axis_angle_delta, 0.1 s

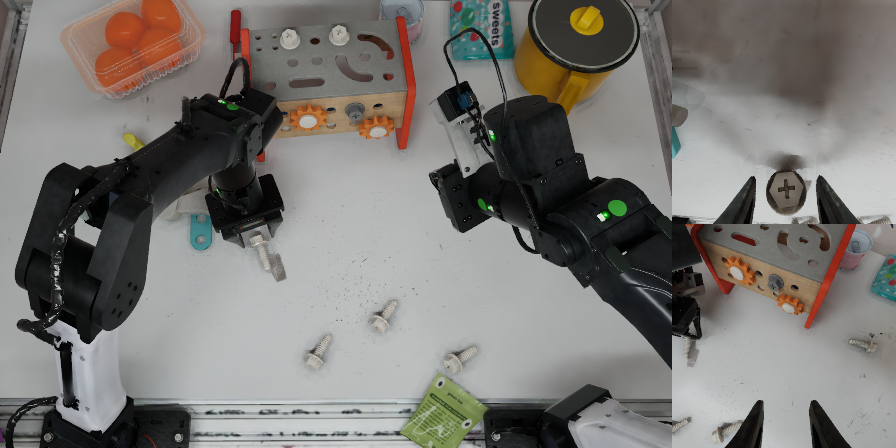R 303 -133 228, 54 34 -77, 51 -86 -2, 32. L 291 125 25, -28 -10 -95, 34 -94 -1, 42. Camera 12 10 876, 33 -1 -94, 0 -100 1

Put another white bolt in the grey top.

right position: 0.0 0.0 0.0; gripper: 3.2
left position: 0.0 0.0 0.0; gripper: 3.7
